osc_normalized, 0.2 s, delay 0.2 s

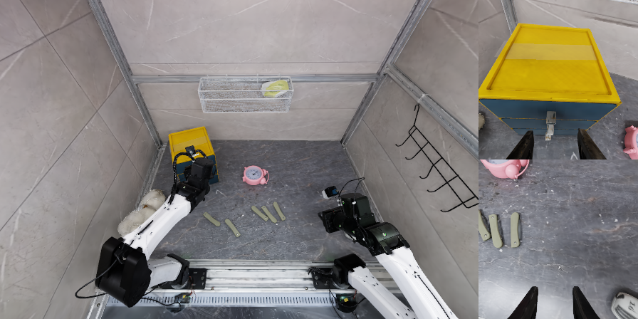R 189 -253 168, 62 17 -77, 26 -97 0, 33. L 375 252 236, 86 27 -44, 33 -94 7, 41. Camera -135 70 875, 65 1 -76, 0 -100 -1

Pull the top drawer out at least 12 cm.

[0.000, 0.000, 0.000, 0.000, 0.000, 0.000, 0.28, -0.001, 0.002, -0.004, 0.001, 0.003, 0.008, 0.09]
